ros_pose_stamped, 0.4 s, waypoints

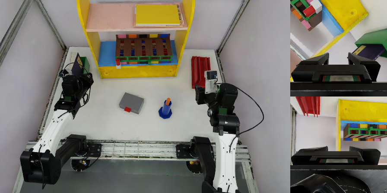R 232 -286 309, 89 15 -42, -17 99 0, 47. L 329 271 226, 92 -9 -38, -25 62 -74, 41. Camera -198 -24 969, 49 -1 -87, 1 -100 1
right_pose: {position: {x: 0.2317, y: -0.2862, z: 0.3089}, orientation: {x: -0.070, y: 0.840, z: 0.044, w: 0.536}}
right_gripper: {position: 0.0474}
left_pose: {position: {x: 0.3289, y: 0.2715, z: 0.2258}, orientation: {x: -0.339, y: 0.759, z: -0.274, w: 0.483}}
left_gripper: {position: 0.0414}

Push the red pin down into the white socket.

right_pose: {position: {x: 0.2317, y: -0.2861, z: 0.3088}, orientation: {x: -0.071, y: 0.840, z: 0.044, w: 0.536}}
right_gripper: {position: 0.0481}
left_pose: {position: {x: 0.2976, y: 0.3102, z: 0.2439}, orientation: {x: -0.435, y: 0.655, z: -0.404, w: 0.467}}
left_gripper: {position: 0.0425}
